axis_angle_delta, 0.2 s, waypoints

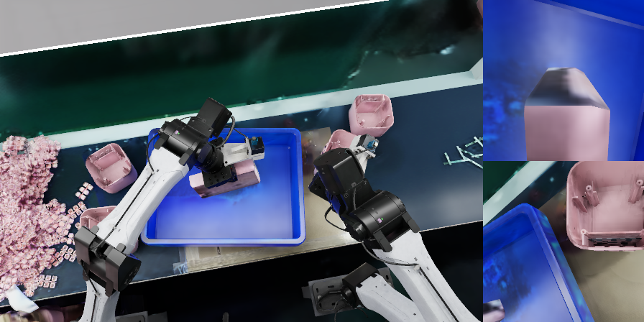R 248 -258 238, 56 -7 -83, -55 -77 -31, 27. L 309 -56 158, -11 -40 -91, -99 -5 14, 25. Camera 45 -34 1051, 31 -5 -95, -17 -99 0

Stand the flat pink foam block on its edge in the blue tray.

right position: 0.5 -3.1 0.0; rotation: -0.37 0.68 0.63 5.1; gripper: 2.6
left position: -0.1 0.4 -2.6; rotation: 0.64 -0.36 -0.68 10.1; gripper: 0.0
